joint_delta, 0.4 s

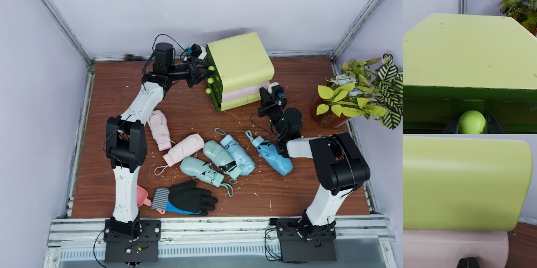R joints 12 114 43 67 -7 -1, 487 -179 134, 94 32 -8, 32 -95 1, 0. L joints -14 136 113 -6 57 23, 549 23 189, 26 -93 -26, -96 -28 3, 23. Camera 15 45 927, 35 1 -93, -1 -100 -2

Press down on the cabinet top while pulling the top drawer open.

R436556595444354489500 L440360252701277379490
